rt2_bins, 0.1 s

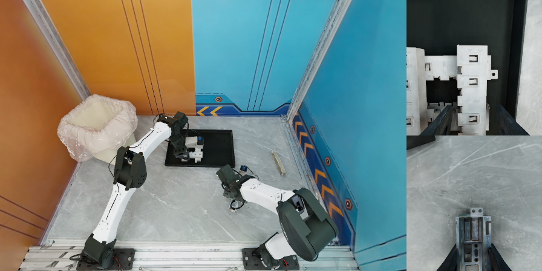R 253 -209 20, 37 -16 -91, -36 -93 2, 35. L 451 21 40, -2 -35 -94, -100 -1 2, 53. Camera -122 -57 871, 64 0 -77, 0 -100 0

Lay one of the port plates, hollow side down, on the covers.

0 128 128 129 128 128 128 178 128 128 130 128 128 128 104
